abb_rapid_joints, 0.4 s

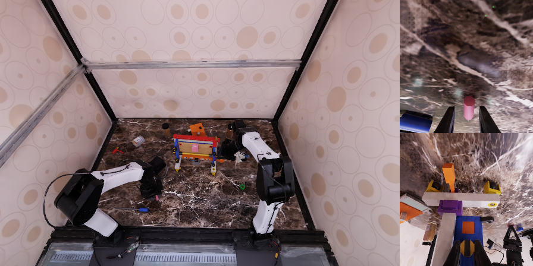R joints 10 105 82 -55 -31 108, 363 -157 123, 9 53 -84, -99 11 -4, 14. L joints -32 92 48 -51 7 -55, 183 166 21, -13 -7 -99, 40 -91 1, 31. Camera -121 -72 885, 64 2 -77, 2 -100 -1
T_ROB_R: MoveAbsJ [9.6,105.3,82.4,-55.4,-30.6,108.0], vmax, fine, tool0;
T_ROB_R: g_MoveTo 14.4;
T_ROB_L: MoveAbsJ [-32.5,92.0,48.2,-50.9,6.9,-54.9], vmax, fine, tool0;
T_ROB_L: g_MoveTo 30.7;

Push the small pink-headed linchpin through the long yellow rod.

T_ROB_R: g_MoveTo 12.4;
T_ROB_L: MoveAbsJ [-32.5,92.3,48.1,-50.0,6.8,-54.5], vmax, fine, tool0;
T_ROB_L: g_MoveTo 30.5;
